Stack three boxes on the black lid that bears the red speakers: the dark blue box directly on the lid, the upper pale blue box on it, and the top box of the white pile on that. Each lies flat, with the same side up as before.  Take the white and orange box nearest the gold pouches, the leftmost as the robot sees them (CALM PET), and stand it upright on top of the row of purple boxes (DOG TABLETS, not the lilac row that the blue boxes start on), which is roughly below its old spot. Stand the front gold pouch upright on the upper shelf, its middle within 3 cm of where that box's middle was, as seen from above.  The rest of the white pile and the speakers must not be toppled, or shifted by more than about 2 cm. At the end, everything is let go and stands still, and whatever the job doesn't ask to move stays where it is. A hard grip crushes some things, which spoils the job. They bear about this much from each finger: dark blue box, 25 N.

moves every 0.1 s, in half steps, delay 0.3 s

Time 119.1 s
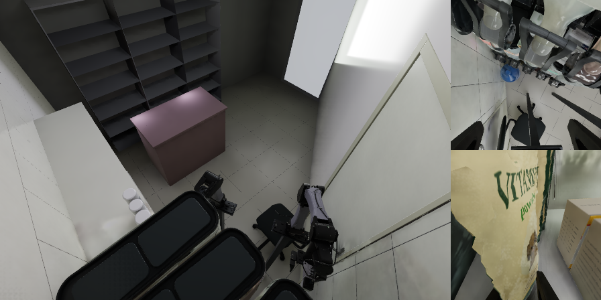C551 R424795319422516439438500579029 L582755290481589460408498540092

R503496503500500500492
R502496501498500501492
R502496499498500501492
R501496498498500501493
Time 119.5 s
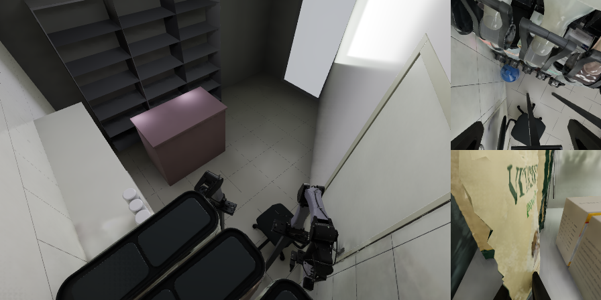C551 R424795320422516439438500579018 L582755290481589460408498540092

R501496498499500502495
R501496498498500501495
R501486498498500501506
R501476498
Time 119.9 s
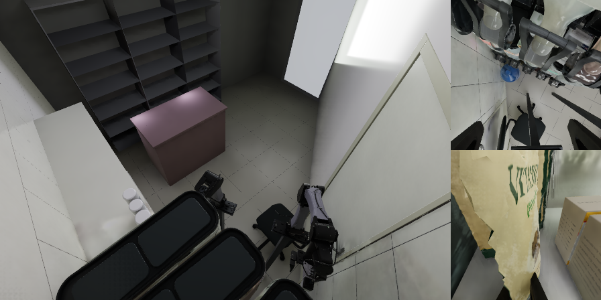C551 R424795320422516439439500579015 L582755290481589460408498540092

R501476498
R501482496
R498494494
R498500494
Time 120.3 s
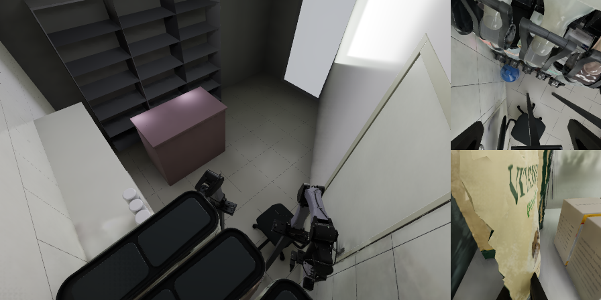C551 R424794321422516440439500579015 L582755290481589460408498540092

R498498494
R498494492
R498492492
R498492492
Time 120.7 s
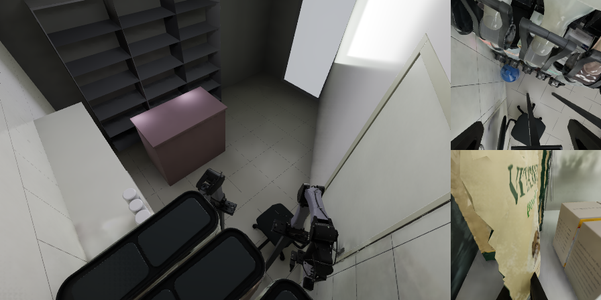C551 R425793321422516440439500579015 L582755290481589460408498540092

R498490492
R498492494
R501494496
hold
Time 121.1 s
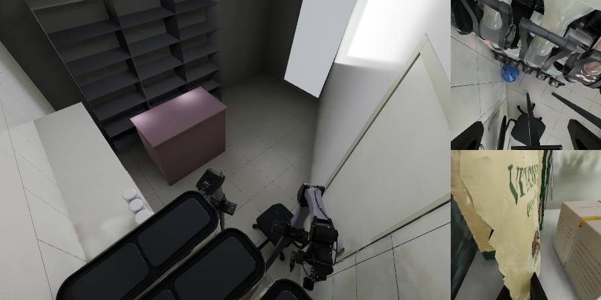C551 R424793321422517440439499579015 L582755290481589460408498540092

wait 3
R502504514502498499500
R503508524
R505512534
R506520538505496496500
R504512538502498499500
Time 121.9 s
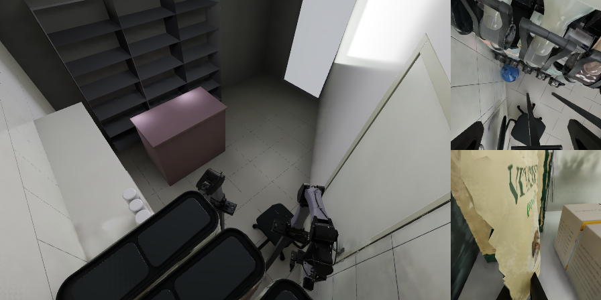C551 R424792320422516440439500579015 L582755290481589460408498540092

R501500535497500503500
R503506526
R503514518501500502500
R501512512
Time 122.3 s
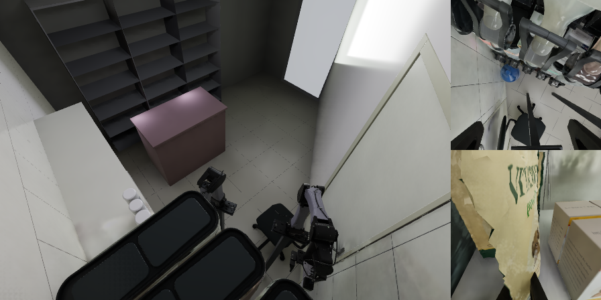C551 R425792324422516439439500579015 L582755290481589460408498540092

R501514512
R501516512
R501518512
R501518512
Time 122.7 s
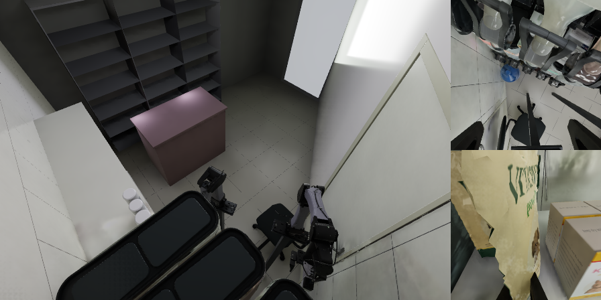C551 R425792325422515440439501579015 L582755290481589460408498540092

R501520512
R501518510
R502514506
R501506502
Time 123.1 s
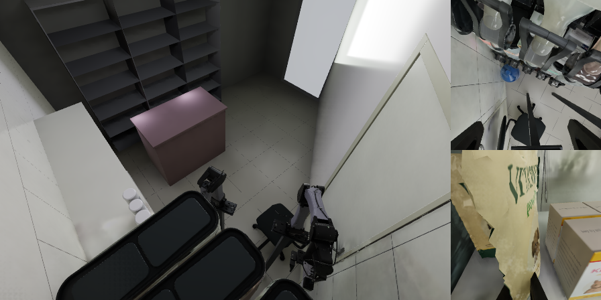C551 R425792326422514440439501579015 L582755290481589460408498540092

hold
hold
hold
hold
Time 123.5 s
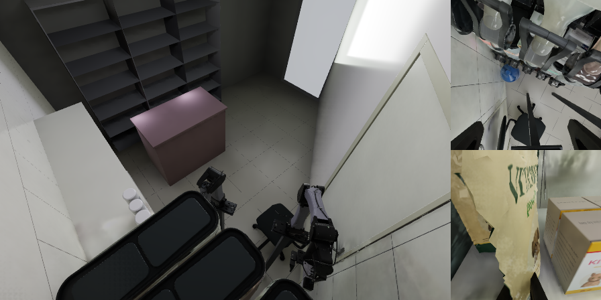C551 R425794327422515440439500579015 L582755290481589460408498540092

R500506500
R500510500
R500508500502500499539
R500504500500500500539
R500502500500500500522
R501508502
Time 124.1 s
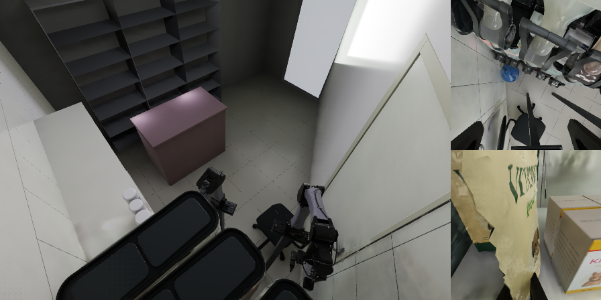C551 R425795327422515439439499579023 L582755290481589460408498540092

R502512501
R502516501505500495500
R522512513507492494500
R539506522507486496500
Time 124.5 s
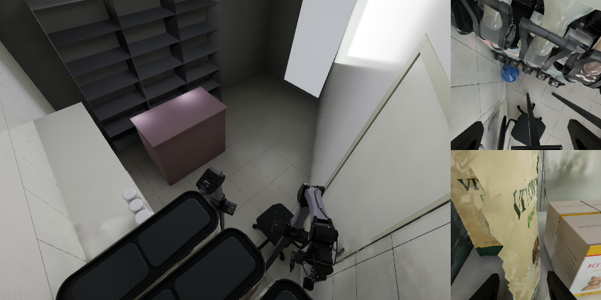C551 R425793326422512439439500579053 L582755290481589460408498540092

R537502523507488496500
R536488517504486499500
R535494513504486499500
R538502517505486496500
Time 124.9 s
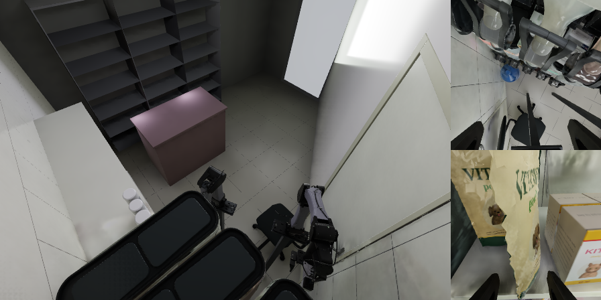C551 R427795328423515437437500577053 L582755290481589460408498540092

R528506513505490496500
R523504508503490497500
R521504507503490497500
R521502509503492497500
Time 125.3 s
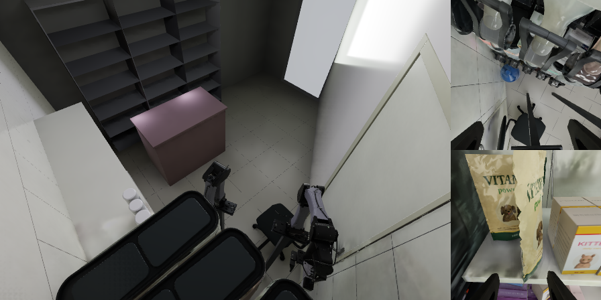C551 R432792331427514433432499573053 L582755290481589460408498540092

R521498509501492498500
R521498509502492499500
R521502509503492497500
R517504508503494497500
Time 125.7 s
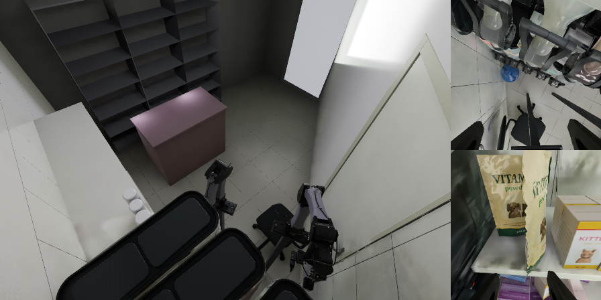C551 R435792332430515430429500570053 L582755290481589460408498540092

R512504505503496497500
R507508504
R505508503
R505506503
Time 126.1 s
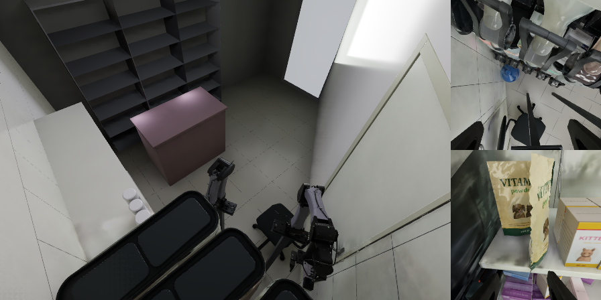C551 R438791333433513427426500568053 L582755290481589460408498540092

R503504503
R502502501
hold
hold
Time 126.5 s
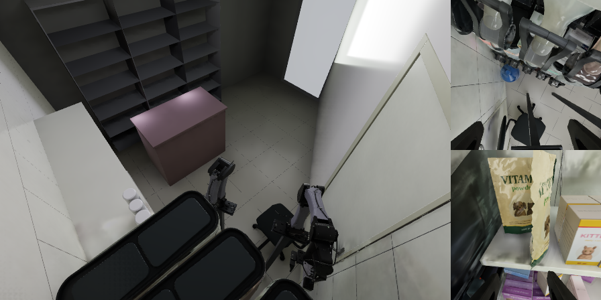C551 R439791334433515427426500567053 L582755290481589460408498540092

hold
hold
hold
hold
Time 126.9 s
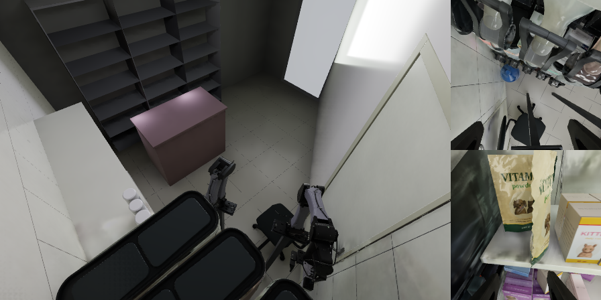C551 R439792334434516427426500567053 L582755290481589460408498540092

hold
hold
hold
hold
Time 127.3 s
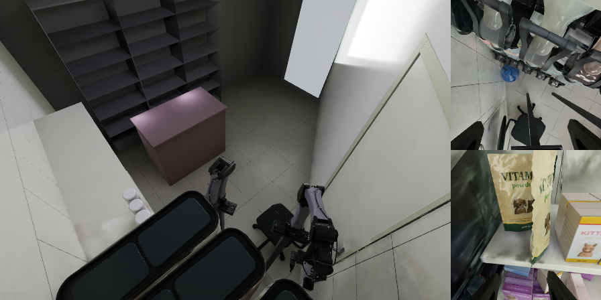C551 R439792334434516427426500567053 L582755290481589460408498540092

hold
hold
hold
hold
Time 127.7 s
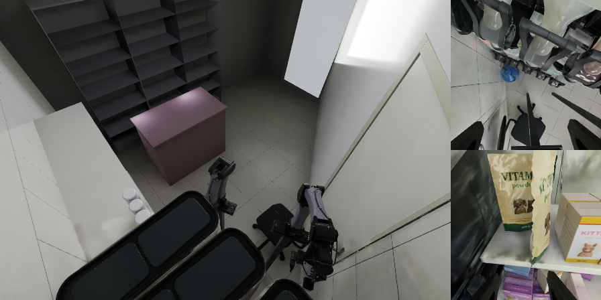C551 R439792334434516427426500567053 L582755290481589460408498540092

hold
hold
hold
hold
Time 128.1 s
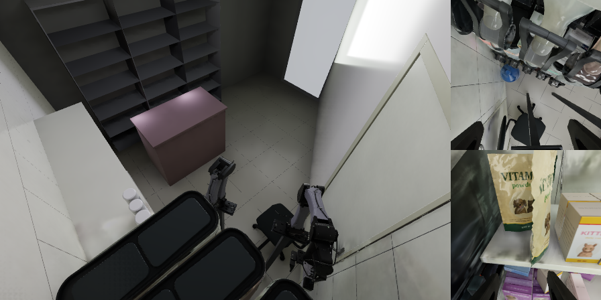C551 R439792334434516427426500567053 L582755290481589460408498540092

done
